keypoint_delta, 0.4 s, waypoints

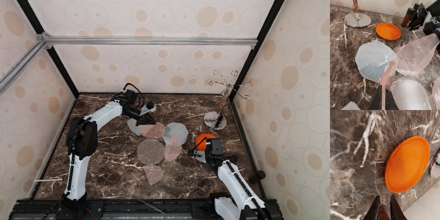R 248 828 351, 13 87 48, 23 -50 84, 13. L -48 753 516, 86 49 -14, -6 -18 -98, 8. Camera 893, 1 78 63, 100 -2 0

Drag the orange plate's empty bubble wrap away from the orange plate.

R500500500501498504499503496 L500502501499503509498501495
